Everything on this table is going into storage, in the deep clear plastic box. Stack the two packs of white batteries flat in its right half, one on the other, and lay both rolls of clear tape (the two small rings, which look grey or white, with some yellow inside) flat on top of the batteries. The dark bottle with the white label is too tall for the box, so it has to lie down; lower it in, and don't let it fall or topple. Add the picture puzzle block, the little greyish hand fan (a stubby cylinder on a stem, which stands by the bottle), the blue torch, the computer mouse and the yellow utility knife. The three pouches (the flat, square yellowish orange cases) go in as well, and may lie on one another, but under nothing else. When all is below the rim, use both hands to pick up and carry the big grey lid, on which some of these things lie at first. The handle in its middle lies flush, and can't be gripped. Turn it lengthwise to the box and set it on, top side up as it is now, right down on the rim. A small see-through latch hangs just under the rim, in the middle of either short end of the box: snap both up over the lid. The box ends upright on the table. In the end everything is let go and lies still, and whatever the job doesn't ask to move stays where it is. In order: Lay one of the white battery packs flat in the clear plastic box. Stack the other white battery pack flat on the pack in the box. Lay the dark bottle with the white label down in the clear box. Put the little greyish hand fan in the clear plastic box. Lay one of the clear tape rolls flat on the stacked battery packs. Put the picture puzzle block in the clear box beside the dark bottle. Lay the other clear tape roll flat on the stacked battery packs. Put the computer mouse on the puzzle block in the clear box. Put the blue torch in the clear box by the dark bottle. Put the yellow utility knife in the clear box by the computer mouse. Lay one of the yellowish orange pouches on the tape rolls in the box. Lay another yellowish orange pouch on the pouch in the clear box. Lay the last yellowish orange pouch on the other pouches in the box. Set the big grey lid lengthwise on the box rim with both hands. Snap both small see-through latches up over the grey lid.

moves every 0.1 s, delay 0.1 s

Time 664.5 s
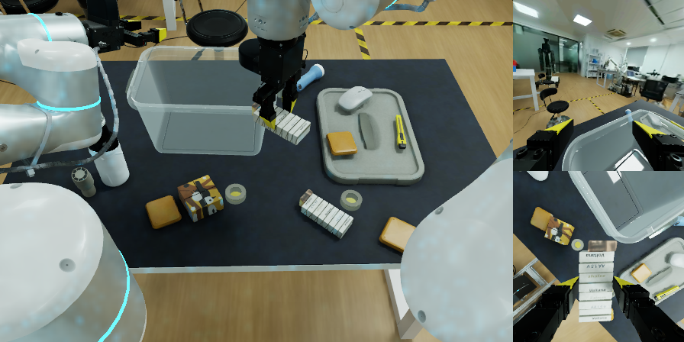C549 R509644406500600499561500579048e601520348 L440631470560531574579487441083e362585322

hold
hold
hold
hold
hold
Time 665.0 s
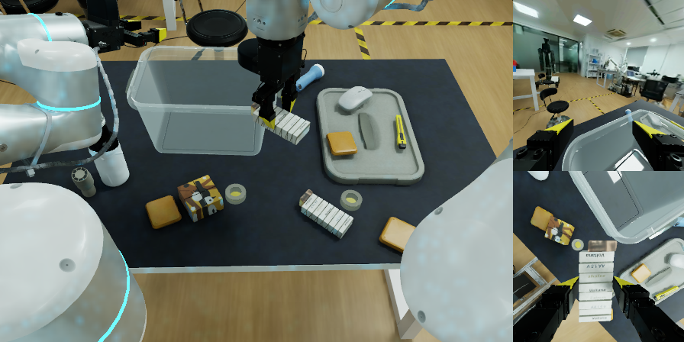C549 R508644406501600499560500580048e601520349 L440631470560531574579487441083e362585322

hold
R498500505500498500490e502505505
R491499517500491500490e504518518
R480498534500483501490e504536534
R468495548499479501490e498550547
R460493554499478501490e490559553
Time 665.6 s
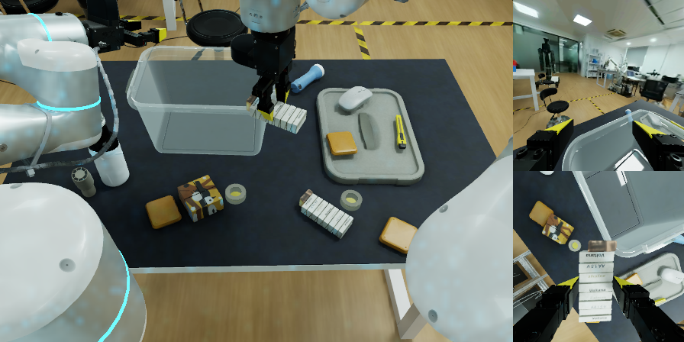C549 R506644415503600499544499590048e601529356 L440631470560531574579487441083e362585322

R454490554499479503490e481560550
R454489545498482503490e475554543
R460490534497487503490e474542533
R470492520498492503490e480527521
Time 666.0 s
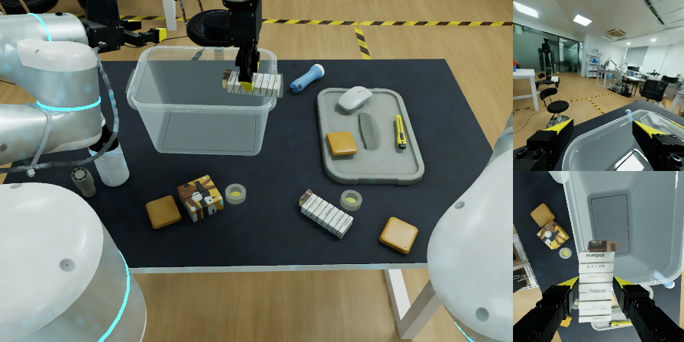C549 R495642432504600498519501598048e597548372 L440631470560531574579487441083e362585322

R485496508499497502490e490512509
R494498501
hold
hold
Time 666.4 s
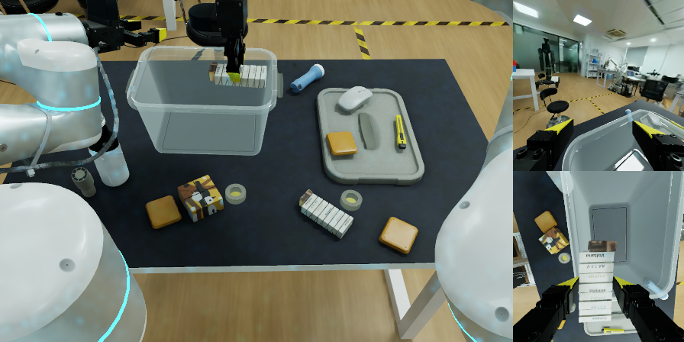C549 R488640437502600496511504599048e591555378 L440631470560531574579487441083e362585322

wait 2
R496510502e496504503
R491540508497498502490e487512508
R488579513495497502490e476521515
R495607515495497499490e467528518
R502612514497496497490e463529517
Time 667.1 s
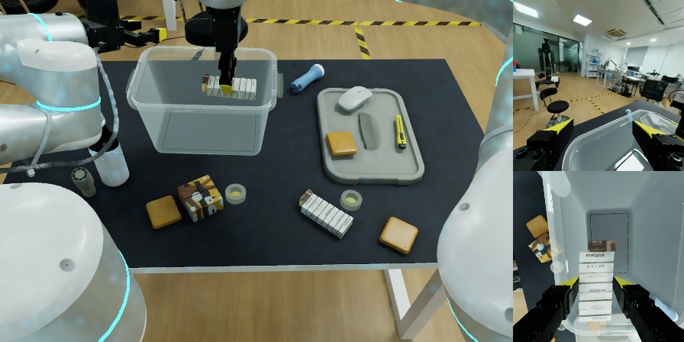C549 R482657442497600494507506600048e586560381 L440631470560531574579487441083e362585322

R507596513500497496490e467524513
R509565509501498496490e477516508
R507530503e489507504
R503509501
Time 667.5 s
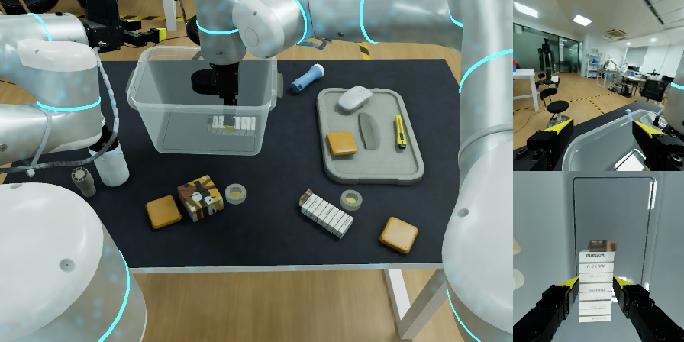C549 R483687447500600493503507600048e575568386 L440631470560531574579487441083e362585322

R501501501
R502502501
R502502500
R502502500
R502501500
hold
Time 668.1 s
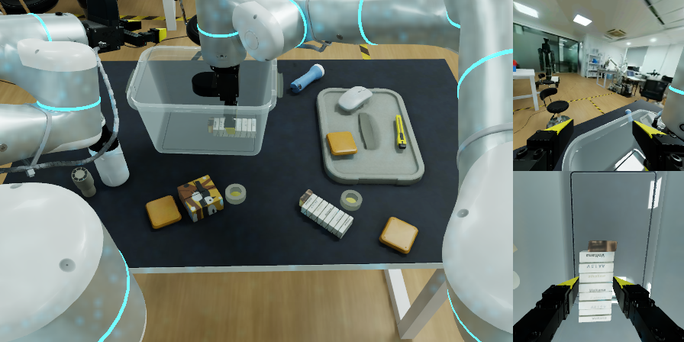C549 R483688447500600494503506600048e575568386 L440631470560531574579487441083e362585322

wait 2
R501504500
R501508500
R502507499
R501507499
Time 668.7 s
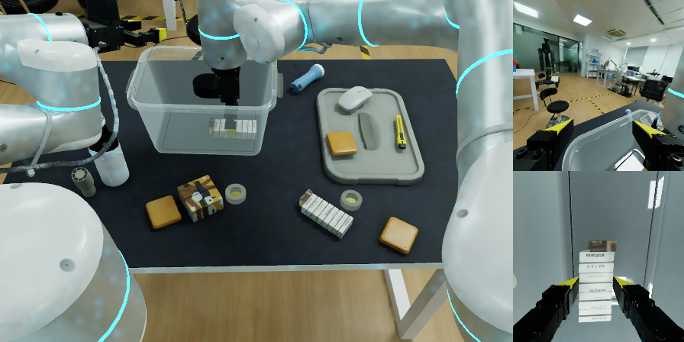C549 R483690447500600494503506600048e574568386 L440631470560531574579487441083e362585322

R500507500
R500506500
R501505500
R500504501
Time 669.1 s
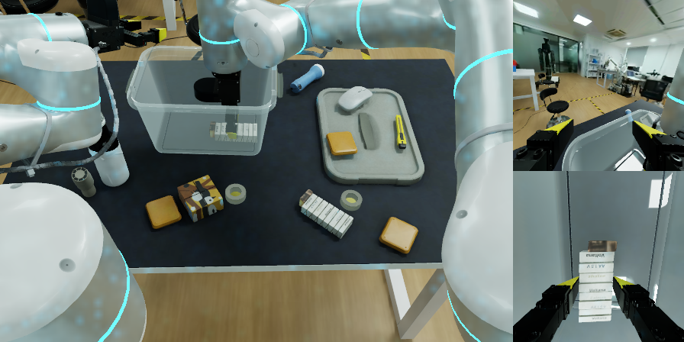C549 R484692447500600493503506600048e574569386 L440631470560531574579487441083e362585322

R500503500500500500514
R500502500500500500507
R499501500500500500505
hold
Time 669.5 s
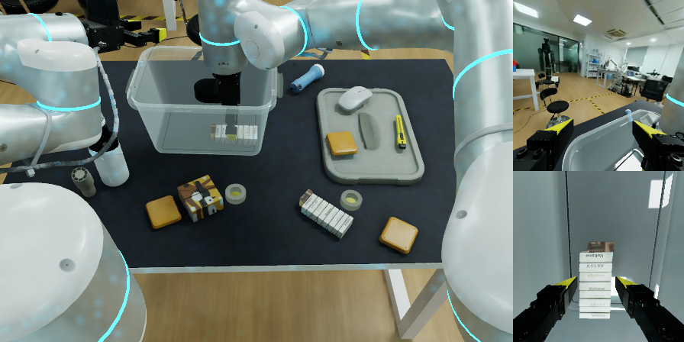C549 R484693447500600494503506600056e573569386 L440631470560531574579487441083e362585322

hold
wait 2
R501494501
R501489501
R498483502500500501518
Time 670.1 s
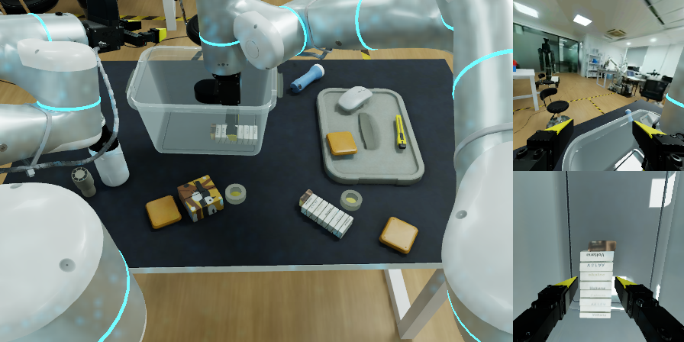C549 R484693447501600493503507600055e573569386 L440631470560531574579487441083e362585322

R497482502500500501518
R497487501500500501510
R497493500
R498497499
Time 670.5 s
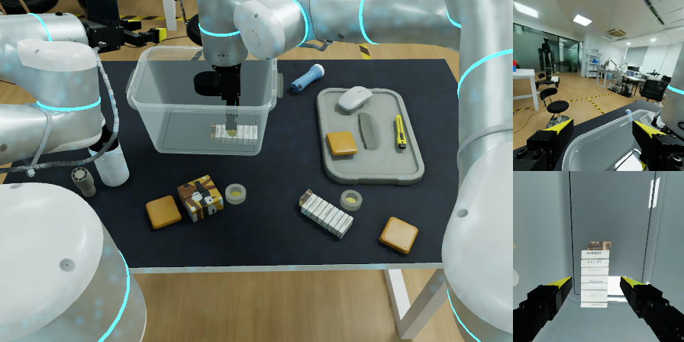C549 R484688448501600493503507600072e575568386 L440631470560531574579487441083e362585322

R498498499
R499498500
R499498500
hold
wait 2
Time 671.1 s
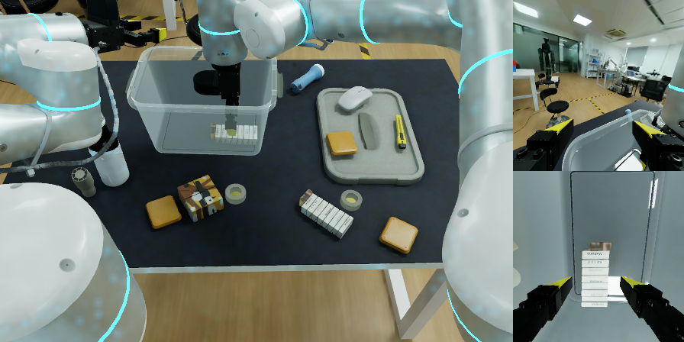C549 R484687448500600493503507600072e576568385 L440631470560531574579487441083e362585322

hold
R504489500500503500500e506496498
R513458500499508499500e521487493
R526417502499514499500e538475485
R534382506503518500500e550465476
R542368505506518499500e553460469
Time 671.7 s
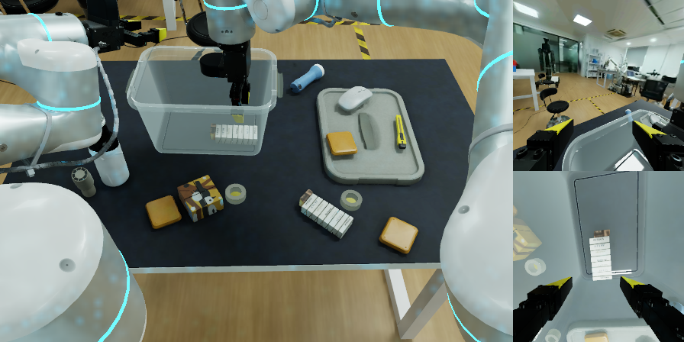C549 R492668445504599490518509598072e584562382 L440631470560531574579487441083e362585322

R540379500508515499500e545463469
R527416499507509500500e530474477
R512461499504503500500e513488489
R503491499
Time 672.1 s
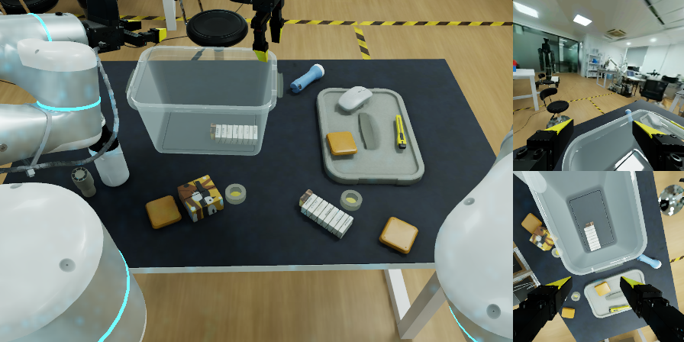C549 R505629445504600497536501593072e599551373 L440631470560531574579487441083e362585322

R500502498
hold
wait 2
R506507498501501499500e504500498
R523524493503505497500e518502491
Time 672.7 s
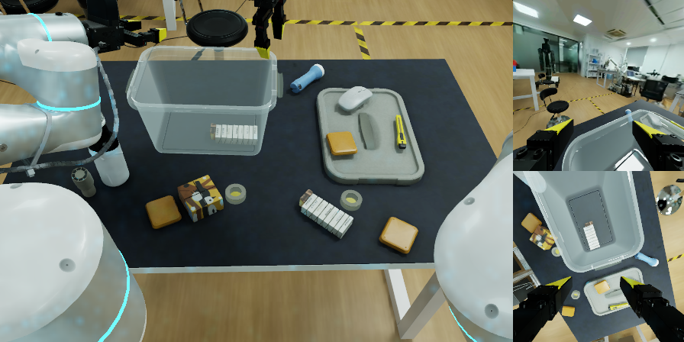C549 R506629445505600498537500593072e601550371 L440631470560531574579487441083e362585322

R546548481505509495500e537505480
R565571461505512495500e553510468
R570588435503513496500e562515459
R563595409500512499500e563522453
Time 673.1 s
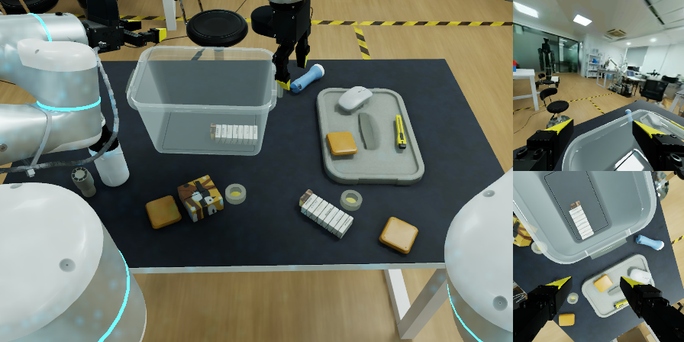C549 R522648437509599506550490586072e614553363 L440631470560531574579487441083e362585322

R545591389496510503500e558526451
R525577382494508506500e550528453
R510556394494506507500e538524461
R502532426495503506500e523516473
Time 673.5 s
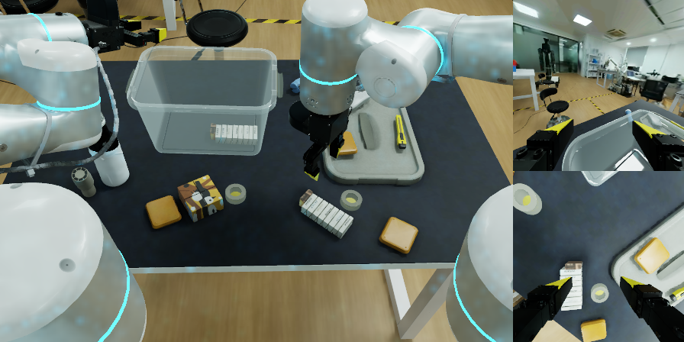C549 R535679399504600504563494577072e634562347 L440631470560531574579487441083e362585322

R501513465496501502500e510507487
R501503491
hold
hold
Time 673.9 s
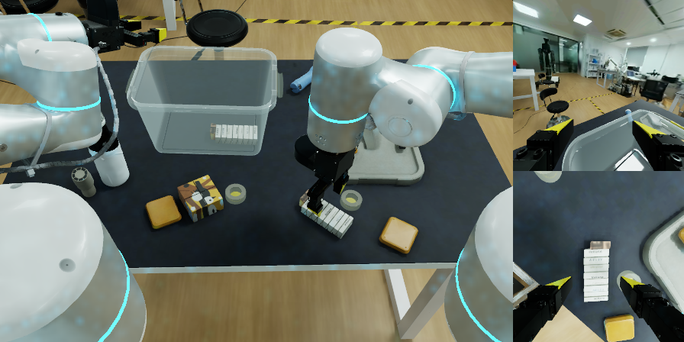C549 R536685385501600500564499577072e639566342 L440631470560531574579487441083e362585322

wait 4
R500505500500500500492
R500511500500501500492
R500515500500501500495
R501515499
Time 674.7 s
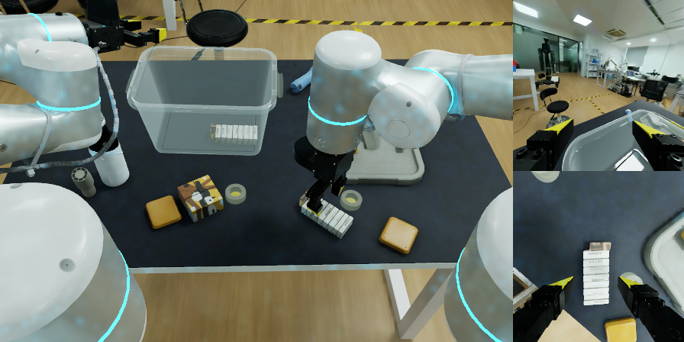C549 R535687386501600500565500576065e639567343 L440631470560531574579487441083e362585322

R501510499
R501509499
R500510500
R500510499
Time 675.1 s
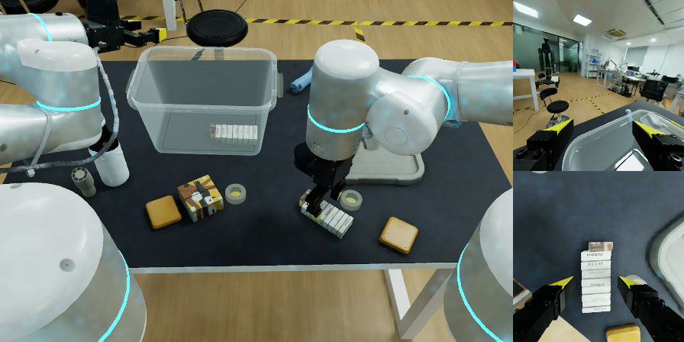C549 R535691386501600500565500576065e638569344 L440631470560531574579487441083e362585322

R501509499
R501509499
R501507499
R500504499500500500460
